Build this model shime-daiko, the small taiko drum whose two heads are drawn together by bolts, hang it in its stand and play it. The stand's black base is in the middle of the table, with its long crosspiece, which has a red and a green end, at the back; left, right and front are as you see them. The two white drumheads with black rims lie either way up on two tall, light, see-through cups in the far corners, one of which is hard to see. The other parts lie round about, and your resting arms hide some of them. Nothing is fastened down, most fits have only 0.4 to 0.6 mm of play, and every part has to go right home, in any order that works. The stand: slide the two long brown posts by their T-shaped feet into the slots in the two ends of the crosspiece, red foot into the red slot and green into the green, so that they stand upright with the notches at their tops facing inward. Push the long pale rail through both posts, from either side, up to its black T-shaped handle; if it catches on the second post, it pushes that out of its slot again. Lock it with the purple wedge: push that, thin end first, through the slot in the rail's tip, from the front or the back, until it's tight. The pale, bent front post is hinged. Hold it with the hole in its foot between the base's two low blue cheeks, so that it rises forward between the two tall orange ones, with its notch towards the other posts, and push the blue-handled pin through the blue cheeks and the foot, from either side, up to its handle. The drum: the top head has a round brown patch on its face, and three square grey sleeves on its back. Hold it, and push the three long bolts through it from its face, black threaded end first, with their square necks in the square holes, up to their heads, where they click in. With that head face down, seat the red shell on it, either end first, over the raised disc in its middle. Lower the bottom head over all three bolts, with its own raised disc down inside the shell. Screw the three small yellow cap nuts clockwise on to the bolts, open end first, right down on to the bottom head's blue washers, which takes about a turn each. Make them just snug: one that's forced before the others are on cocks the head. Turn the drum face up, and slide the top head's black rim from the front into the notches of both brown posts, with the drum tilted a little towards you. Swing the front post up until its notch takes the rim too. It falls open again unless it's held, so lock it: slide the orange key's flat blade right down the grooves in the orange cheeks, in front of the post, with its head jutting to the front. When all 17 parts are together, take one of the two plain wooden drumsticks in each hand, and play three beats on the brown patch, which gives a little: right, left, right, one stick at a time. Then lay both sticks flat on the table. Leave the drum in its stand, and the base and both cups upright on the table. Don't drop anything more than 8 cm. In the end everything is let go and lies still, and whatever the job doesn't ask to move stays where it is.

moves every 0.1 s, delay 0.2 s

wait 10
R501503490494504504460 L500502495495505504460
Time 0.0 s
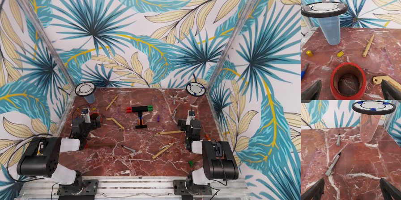C551 R569709374507539592600499493094 L410709375498539592600499503094

R502505480488508508460 L500504489491509508460
R504505471484511511460 L500504485488513512461
R505506467482513513481 L503502484487516514481
R506512465479515514490 L505504484485519515490
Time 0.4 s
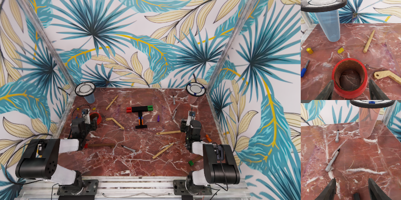C551 R569710370509545589599501490050 L409711373499545589600503500050

R506517464477516514500 L505504485485520515500
R506517462476516514500 L505504485485520515500
R506516460476516514500 L506505484484520515500
R506514459477516514500 L506505482484520515500
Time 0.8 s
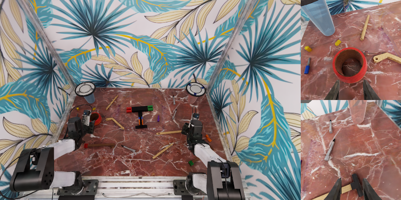C551 R570711361513561578597511476036 L409713368505557582598515484036

R506513458477516514500 L504503482484520515500
R506513457477516514500 L504503481485520515500
R504512457477516514500 L505502481485520515500
R502511457478515515500 L505503480485520514500
